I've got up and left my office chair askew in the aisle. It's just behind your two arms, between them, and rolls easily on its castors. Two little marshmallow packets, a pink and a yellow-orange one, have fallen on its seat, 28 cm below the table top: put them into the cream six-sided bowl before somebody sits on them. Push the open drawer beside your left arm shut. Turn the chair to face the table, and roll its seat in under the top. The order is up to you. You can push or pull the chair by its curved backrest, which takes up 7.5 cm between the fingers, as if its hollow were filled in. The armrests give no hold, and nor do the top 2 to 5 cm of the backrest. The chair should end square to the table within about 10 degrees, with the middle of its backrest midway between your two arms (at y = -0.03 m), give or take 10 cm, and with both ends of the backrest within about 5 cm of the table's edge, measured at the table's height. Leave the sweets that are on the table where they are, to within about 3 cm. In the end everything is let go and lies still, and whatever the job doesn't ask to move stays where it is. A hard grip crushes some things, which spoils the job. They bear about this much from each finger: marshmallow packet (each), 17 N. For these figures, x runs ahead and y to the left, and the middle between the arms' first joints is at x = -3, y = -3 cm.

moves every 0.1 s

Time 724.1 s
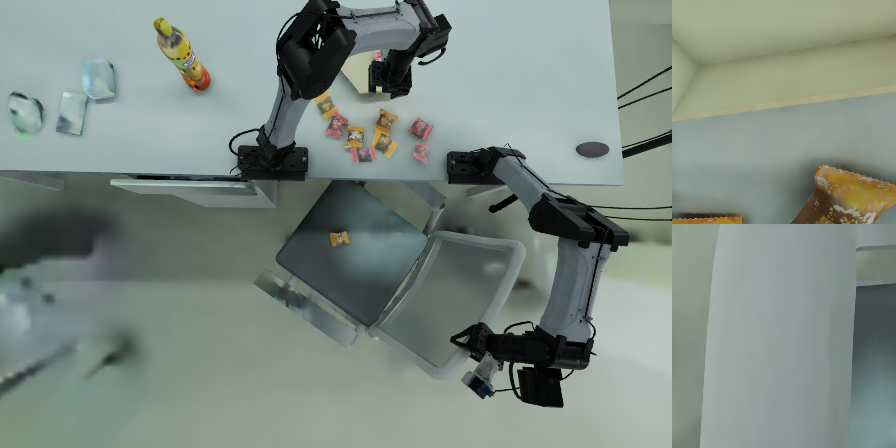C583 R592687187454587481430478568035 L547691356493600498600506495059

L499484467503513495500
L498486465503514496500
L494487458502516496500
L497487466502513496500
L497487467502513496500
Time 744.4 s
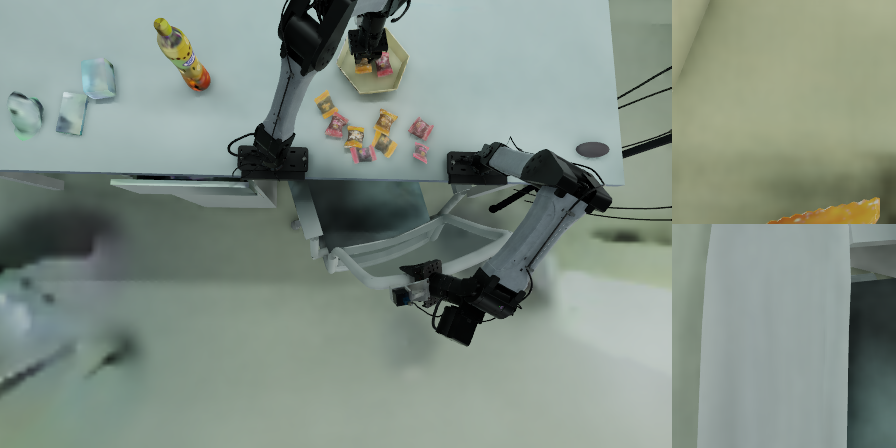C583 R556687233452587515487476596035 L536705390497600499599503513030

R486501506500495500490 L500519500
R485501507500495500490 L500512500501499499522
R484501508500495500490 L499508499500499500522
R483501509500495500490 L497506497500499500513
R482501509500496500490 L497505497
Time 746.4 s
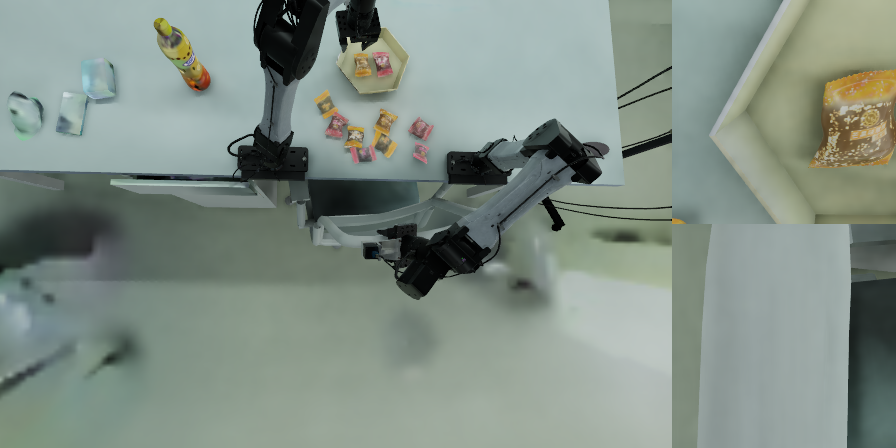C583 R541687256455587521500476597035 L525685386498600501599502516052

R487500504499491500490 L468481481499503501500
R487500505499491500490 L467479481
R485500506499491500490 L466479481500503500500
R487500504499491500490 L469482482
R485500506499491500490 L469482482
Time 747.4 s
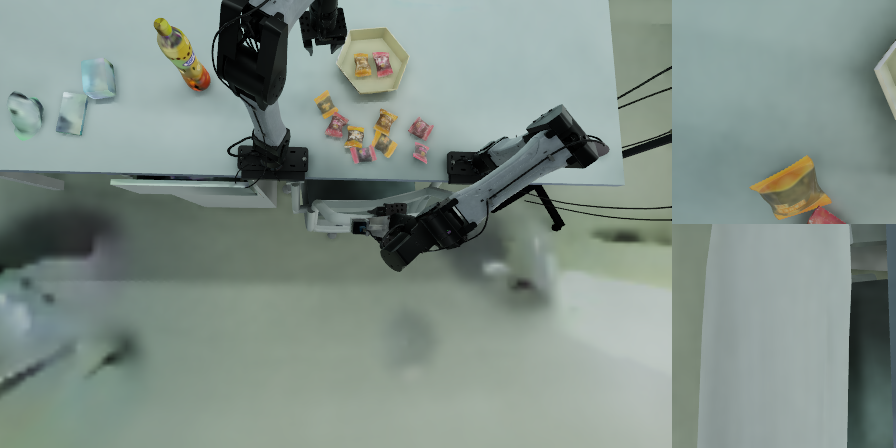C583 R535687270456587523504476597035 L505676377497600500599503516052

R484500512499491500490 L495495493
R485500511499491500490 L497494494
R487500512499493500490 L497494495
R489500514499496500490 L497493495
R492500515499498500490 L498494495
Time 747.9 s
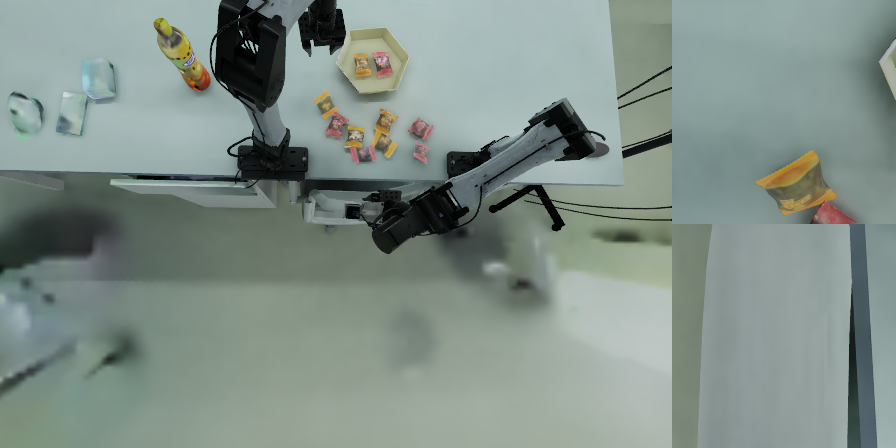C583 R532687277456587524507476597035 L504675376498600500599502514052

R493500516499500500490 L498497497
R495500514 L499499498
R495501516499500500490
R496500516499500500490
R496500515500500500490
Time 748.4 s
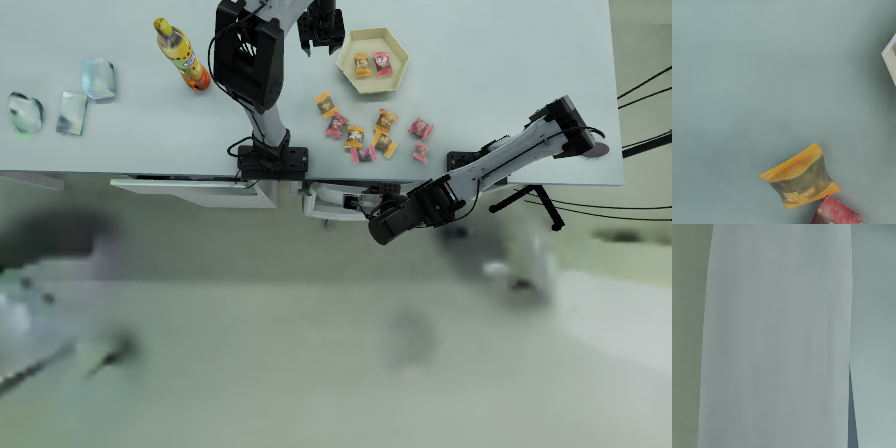C583 R531687282458587526512477596035 L504674375498600500599502514052

R496500511
R496500510
R496500509500497500490
R495500508500496500490
R495500509500496500490
R495500511500496500490
R495500511500496500490
R495500510500496500490
R495500510500496500490
R495500510500496500490
R495500511500496500490
R495500510500496500490
R495500510500496500490
R495500510500496500490
R495500510500496500490
R495500511500496500490
R495500511500496500490
R495500510500496500490
R495500510500496500490
R497501505500498500490
R500501499500500500490
R500501500500500500514
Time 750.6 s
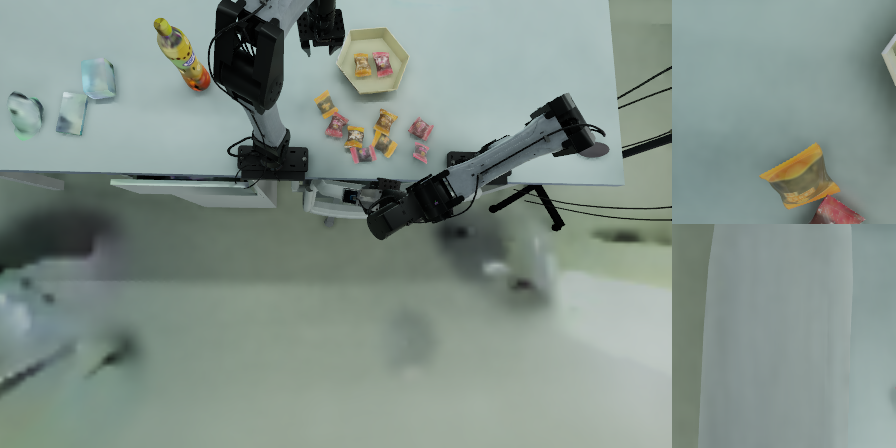C583 R531687284458587527515477596035 L504674375498600500599502514052

R500501501500500500511
R500501501500500500510
R499500500503495498500
R499500499503492497500
R499500498504490497500
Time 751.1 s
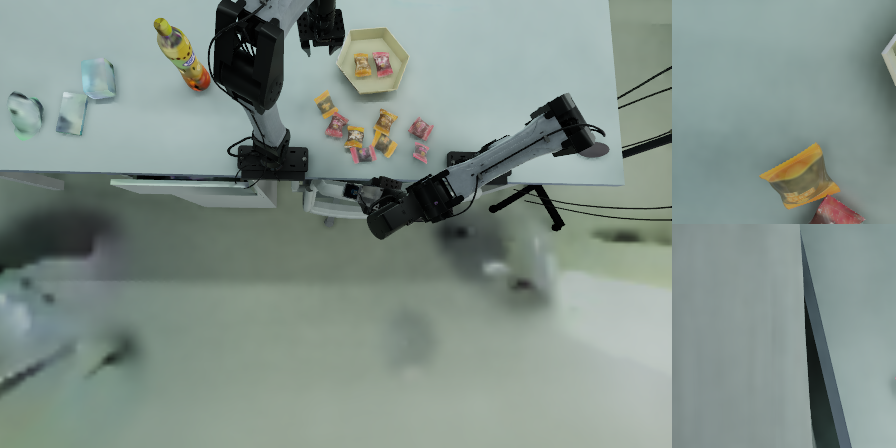C583 R531687285458586528525481595045 L504674375498600500599502514052

R499500497503490497530
R499500498503490497530
R500500499504491497516
R501500500504492497500
R501500500504492497500
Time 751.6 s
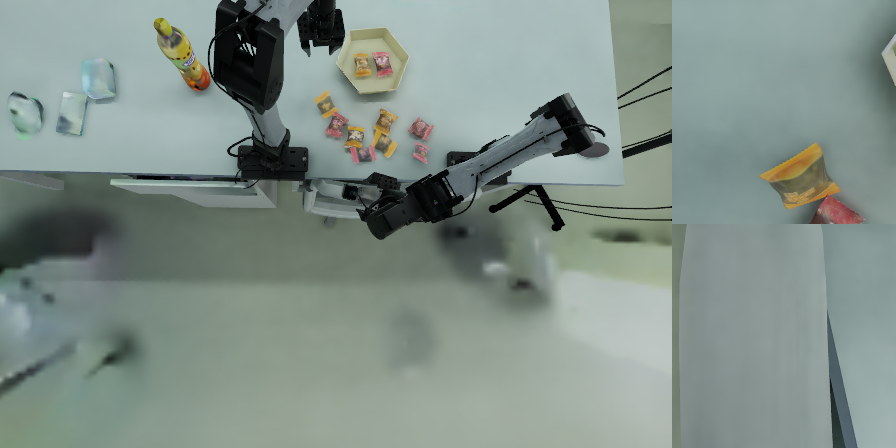C583 R530687284457586527522481596074 L504674375498600500599502514052

R501499500504493497500
R505491498504494497500
R509483496504495498500
R517468491503495498500
R521452485502495499500
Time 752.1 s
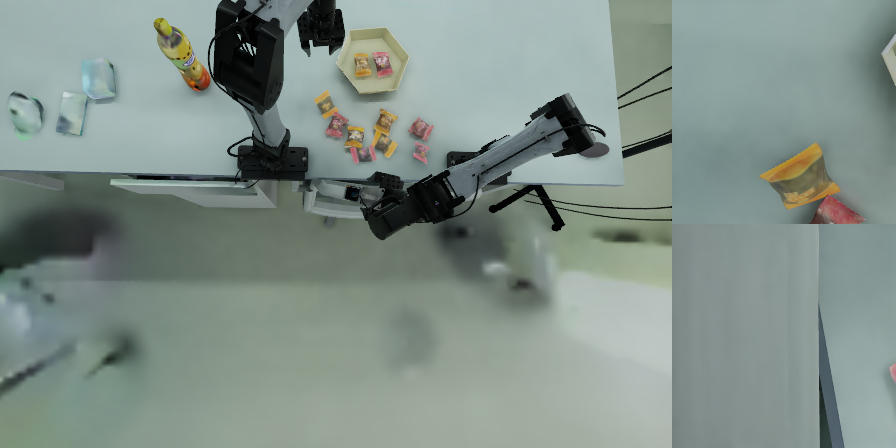C583 R534686285462588529519476595074 L504674375498600500599502514052

R523437478500496502500
R523427477499497505500
R526426481499498506500
R529430484500499504500
R527441489500499503500
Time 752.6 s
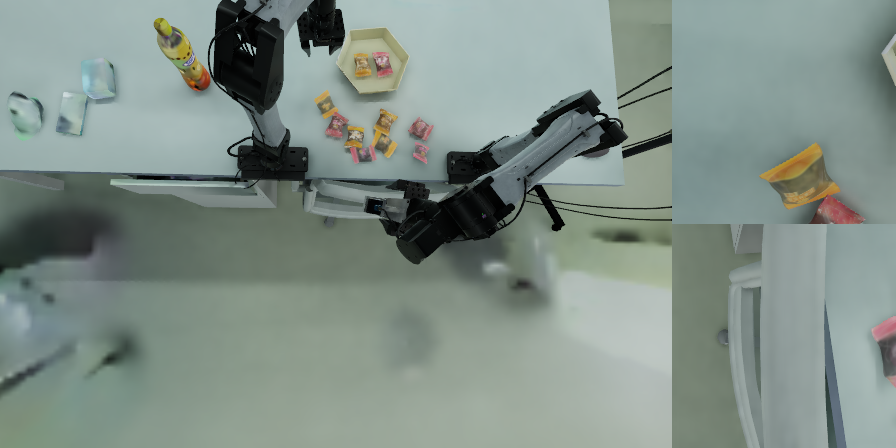C583 R542666275460587528516477596074 L504674375498600500599502514052

R523449492
R517466498
R511476500
R506483499500498503500
R503483497499498504500
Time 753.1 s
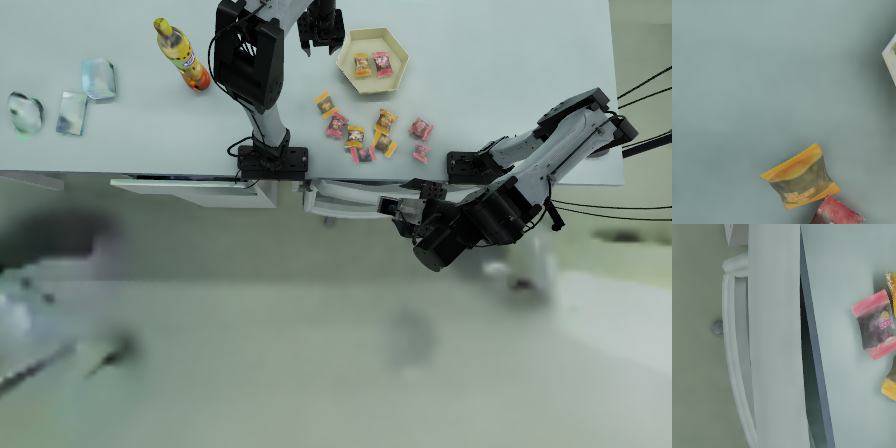C583 R546659275462588530518475595074 L504675375498600500599502514052

R501483496498497505500
R500483495498497505500
R499484495498497505500
R499485497498498504500
R500490500499498503500
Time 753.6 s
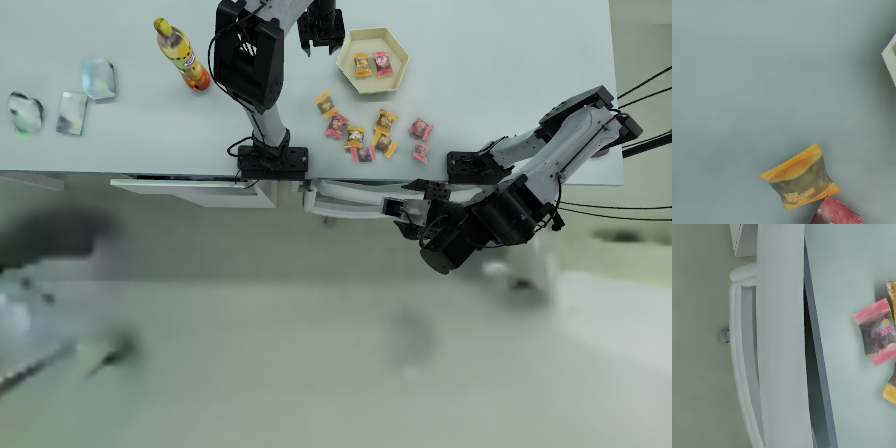C583 R546655274459587528517477596074 L504675375498600500599502514052

R500496500
hold
R500503499
R500503499
R500503500
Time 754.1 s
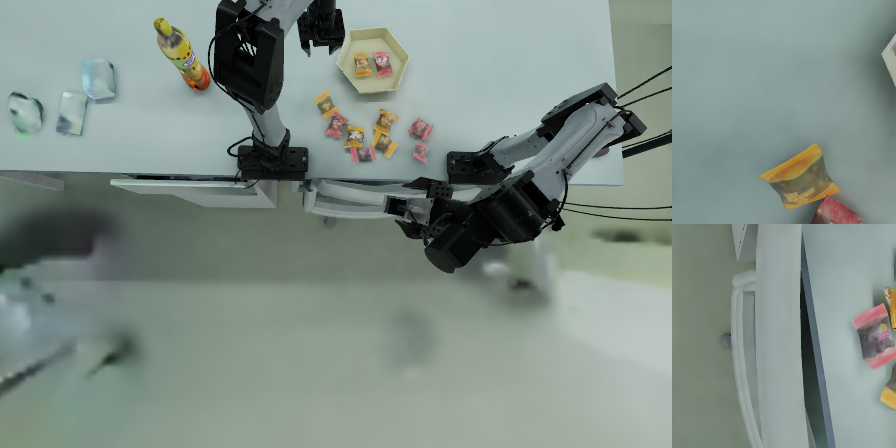C583 R546654274457586527517478596074 L504675375498600500599502514052

R500503500
R500503500
R500503500
R500503500
R500503500
R500503500
R500502500
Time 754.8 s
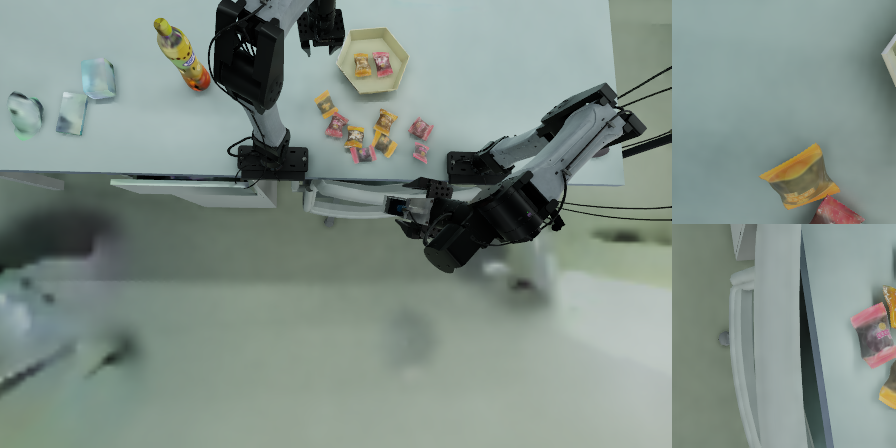C583 R547655274458586528516477596074 L504675375498600500599502514052

hold
hold
hold
hold
hold
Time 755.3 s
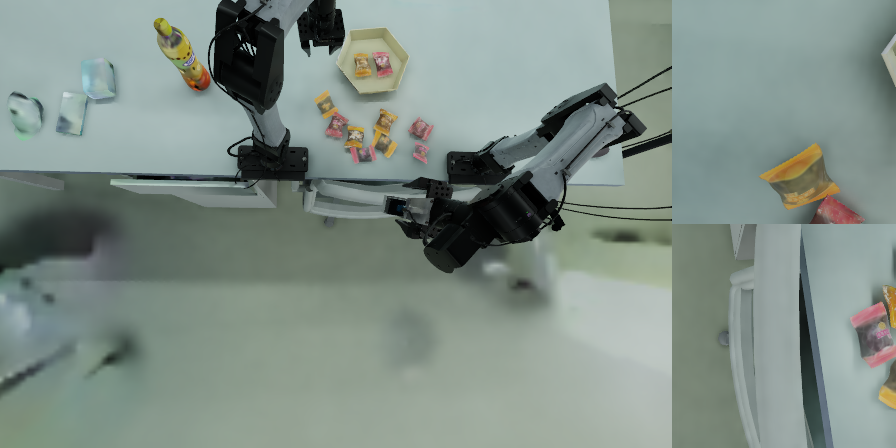C583 R547655274458586528516477596074 L504675375498600500599502514052

hold
hold
hold
hold
hold
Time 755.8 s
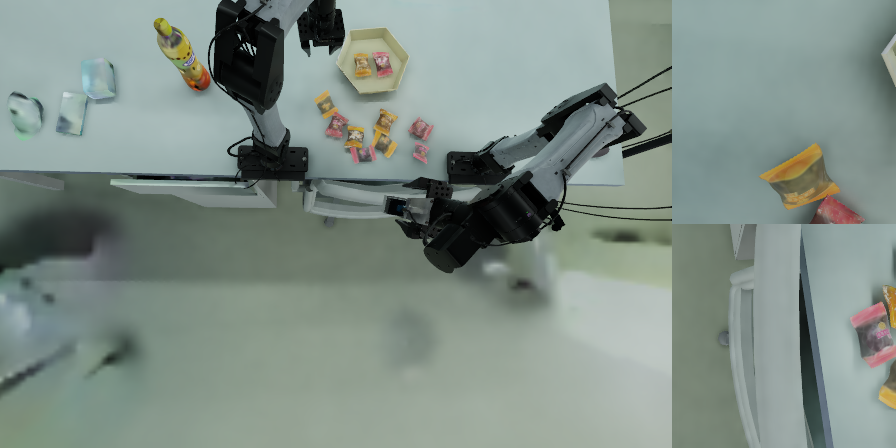C583 R547655274458586528516477596074 L504675375498600500599502514052

hold
hold
hold
hold
hold
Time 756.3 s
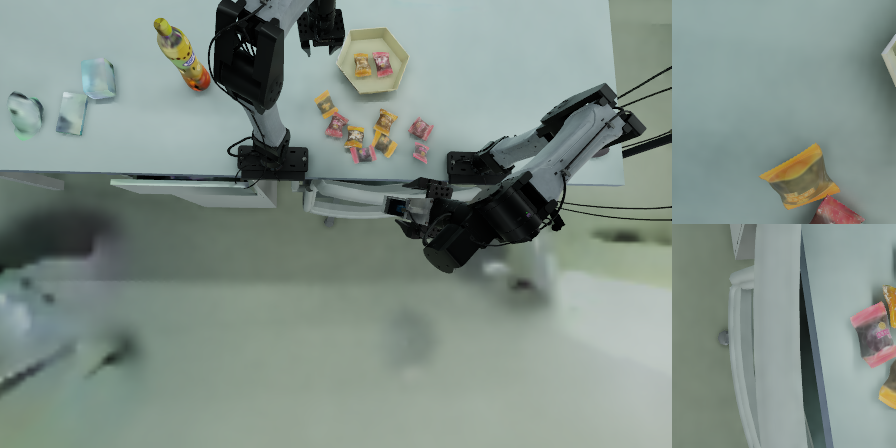C583 R547655274458586528516477596074 L504675375498600500599502514052

done
